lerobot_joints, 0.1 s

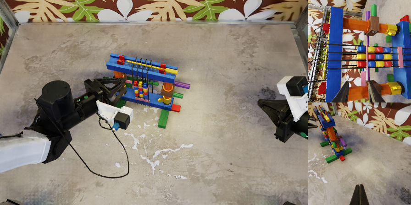R joints -23 54 32 -21 -56 -38, 277 -265 185, 69 60 -41, 66 -75 0, 0. L joints -21 87 27 47 24 88, 350 95 157, 67 -71 -21, -24 6 -97, 30. Camera -6 -5 720, 48 1 -88, 1 -100 -1
{"right_j1.pos": -22.8, "right_j2.pos": 54.4, "right_j3.pos": 32.1, "right_j4.pos": -20.8, "right_j5.pos": -55.6, "right_j6.pos": -38.5, "right_grip.pos": 0, "left_j1.pos": -21.0, "left_j2.pos": 86.9, "left_j3.pos": 26.8, "left_j4.pos": 47.2, "left_j5.pos": 24.1, "left_j6.pos": 88.2, "left_grip.pos": 32}

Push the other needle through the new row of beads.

{"right_j1.pos": -22.8, "right_j2.pos": 54.4, "right_j3.pos": 32.1, "right_j4.pos": -20.8, "right_j5.pos": -55.6, "right_j6.pos": -38.5, "right_grip.pos": 0, "left_j1.pos": -17.0, "left_j2.pos": 80.1, "left_j3.pos": 22.4, "left_j4.pos": 43.4, "left_j5.pos": 27.5, "left_j6.pos": 89.3, "left_grip.pos": 32}
